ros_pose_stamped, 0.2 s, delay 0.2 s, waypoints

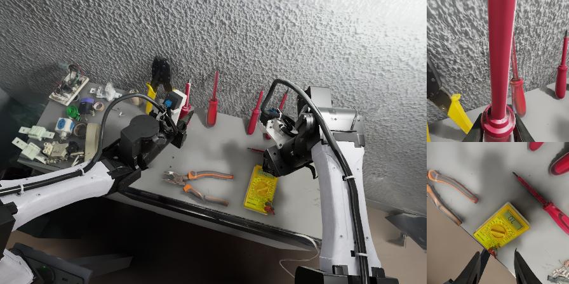R 429 -153 131, -6 26 -96, 68 -70 -23, 36. L 501 103 134, 91 -22 -34, -26 -96 -6, 30. Camera 216 -70 750, 34 11 -93, 31 -95 0
right_pose: {position: {x: 0.4295, y: -0.1528, z: 0.1311}, orientation: {x: -0.921, y: -0.366, z: -0.018, w: 0.133}}
right_gripper: {position: 0.0361}
left_pose: {position: {x: 0.5015, y: 0.1026, z: 0.1341}, orientation: {x: 0.810, y: -0.125, z: 0.571, w: 0.050}}
left_gripper: {position: 0.0296}

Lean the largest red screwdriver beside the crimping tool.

right_pose: {position: {x: 0.4647, y: -0.1882, z: 0.1154}, orientation: {x: -0.849, y: -0.527, z: -0.037, w: 0.015}}
right_gripper: {position: 0.0364}
left_pose: {position: {x: 0.5283, y: 0.1074, z: 0.1173}, orientation: {x: 0.845, y: -0.032, z: 0.534, w: 0.016}}
left_gripper: {position: 0.0000}
